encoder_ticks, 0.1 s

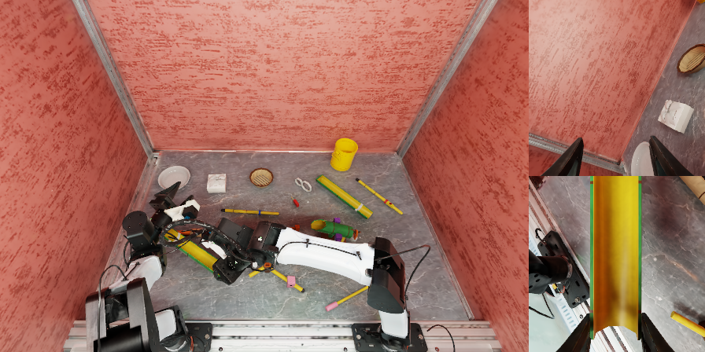R joints 70 114 102 -50 -10 21, 140 169 152, 0 48 -88, 79 -54 -30, 40. L joints 18 72 22 52 41 60, 358 305 224, 92 -40 1, -18 -44 -88, 60. Camera -116 61 883, 63 -1 -77, 0 -100 1
2846,3346,3209,1476,1936,2287,40,2257,2866,2294,2641,2519,2728,60

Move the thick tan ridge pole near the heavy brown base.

2888,3428,3216,1540,2051,2270,0,2257,2866,2294,2641,2519,2728,61
